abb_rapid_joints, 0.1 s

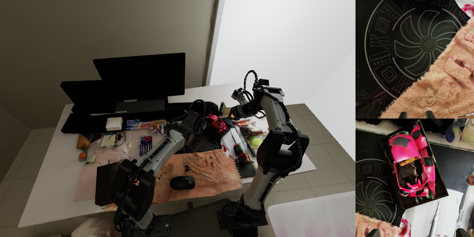R joints -17 112 107 -70 -23 -29, 428 -273 175, 34 30 -89, 30 -93 -20, 67. L joints -36 97 76 -44 6 8, 317 -40 128, 28 -33 -90, -71 -70 3, 17. Camera -49 63 804, 62 -4 -79, -9 -100 -2
T_ROB_R: MoveAbsJ [-17.0,111.9,106.7,-69.7,-22.7,-29.1], vmax, fine, tool0;
T_ROB_R: g_MoveTo 66.9;
T_ROB_L: MoveAbsJ [-35.8,96.8,76.2,-44.4,5.7,7.9], vmax, fine, tool0;
T_ROB_L: g_MoveTo 16.9;

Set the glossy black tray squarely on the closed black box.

T_ROB_R: MoveAbsJ [-26.0,103.3,98.8,-68.2,-21.1,-34.6], vmax, fine, tool0;
T_ROB_R: g_MoveTo 66.1;
T_ROB_L: MoveAbsJ [-40.7,109.5,90.2,-40.3,3.1,4.7], vmax, fine, tool0;
T_ROB_L: g_MoveTo 16.4;
